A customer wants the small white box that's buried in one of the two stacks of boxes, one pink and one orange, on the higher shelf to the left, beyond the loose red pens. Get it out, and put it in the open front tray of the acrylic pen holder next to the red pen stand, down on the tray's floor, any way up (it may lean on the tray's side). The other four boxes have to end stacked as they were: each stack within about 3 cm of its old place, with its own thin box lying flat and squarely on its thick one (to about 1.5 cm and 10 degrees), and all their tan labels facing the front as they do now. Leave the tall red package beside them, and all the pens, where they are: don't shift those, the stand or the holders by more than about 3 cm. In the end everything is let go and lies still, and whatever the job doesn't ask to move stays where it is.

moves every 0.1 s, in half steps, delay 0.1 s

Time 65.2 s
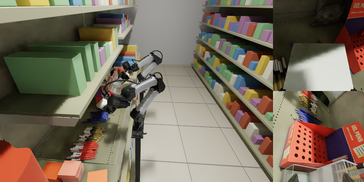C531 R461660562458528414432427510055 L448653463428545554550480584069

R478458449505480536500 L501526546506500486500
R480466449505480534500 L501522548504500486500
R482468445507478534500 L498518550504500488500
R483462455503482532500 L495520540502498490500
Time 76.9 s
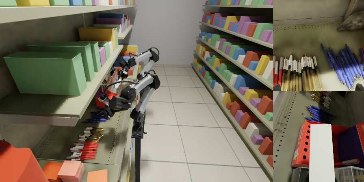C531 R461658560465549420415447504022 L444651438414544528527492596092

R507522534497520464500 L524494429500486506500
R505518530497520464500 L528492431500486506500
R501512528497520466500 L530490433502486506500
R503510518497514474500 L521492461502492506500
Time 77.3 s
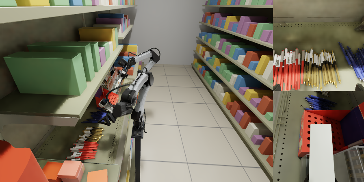C531 R460660566463554424410460515022 L449651421411544514514495599092

R501516518497516472500 L523492463504492506500
R501522520497518470500 L527492455506490506500
R493522526499522468500 L534490435506484506500
R495516520499516474500 L525492457506490506500
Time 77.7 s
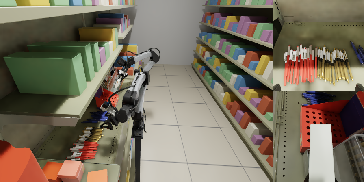C531 R459661569463558427408469522022 L452650412411544507506497600092

R495516520499516474500 L523494463506490506500
R497518524499518472500 L527492457506488506500
R495520526499522470500 L532490441508484506500
R495520528499522470500 L536492433508484506500
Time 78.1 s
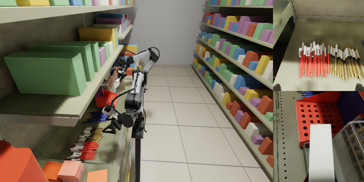C531 R457663573463562431407479531022 L458649401410544498497499600092

R495520526499522470500 L534492435508484508500
R495520524499520472500 L530492447508486508500
R497518522499518472500 L530492445506486508500
R497518520499518472500 L532492439506484508500
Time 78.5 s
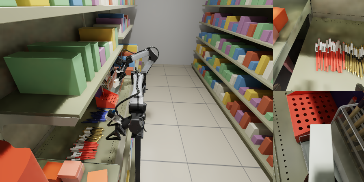C531 R455664577463566435409487539022 L462648391411544491490500599092

R498516516497516476500 L526494447506488508500
R500516516497514478500 L526496443506488508500
R500516516497514478500 L528496439506486508500
R502514512497510482500 L523496453506488508500
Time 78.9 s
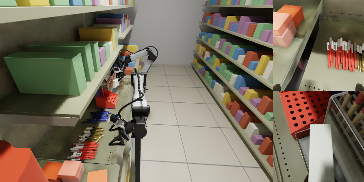C531 R453665580463569438411494546022 L468648378412544483482502598092

R502512508498508484500 L520500451506490506500
R504512508498508484500 L520502445508492504500
R504510506498506486500 L522506431510492504500
R504508504498506488500 L522514429510492502500
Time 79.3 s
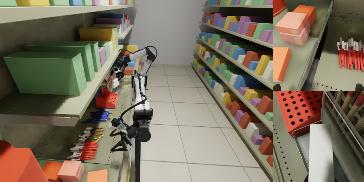C531 R452666581464571439413497549022 L470647368412544480479503598092

R506508502498504490500 L518518437512494500500
R508508500498502492500 L514520442512496498500
R508508500498502492500 L514522446512498496500
R508508500498502492500 L512526452514498496500
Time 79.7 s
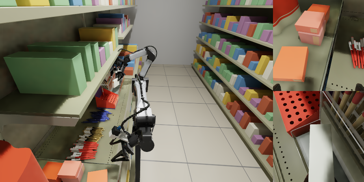C531 R452666581464571440413498549022 L472648358413545479478504597092

R506506500498502492500 L509530460516500496500
R504506500498500494500 L507530466516502496500
R504504500 L503530470516502496500
L503530476516502496500
